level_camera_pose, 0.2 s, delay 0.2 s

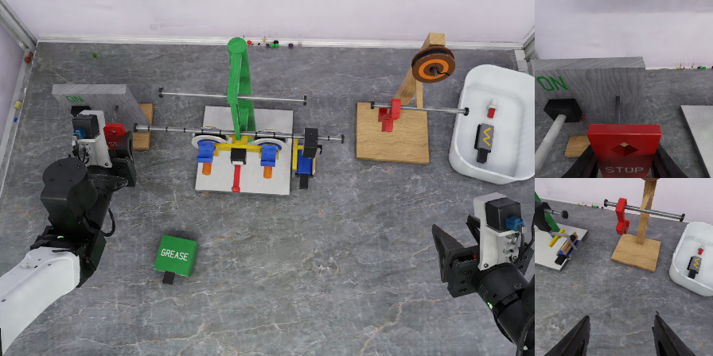R 273 601 133, -20 53 82, 97 0 23, 50. L -275 687 320, 4 34 94, 100 0 -4, 44. Camera 817, 0 94 33, 100 0 0
R568650283480553582597500523050 L431672330504534594600500496044

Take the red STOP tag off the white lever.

L430674330501536593600500499037
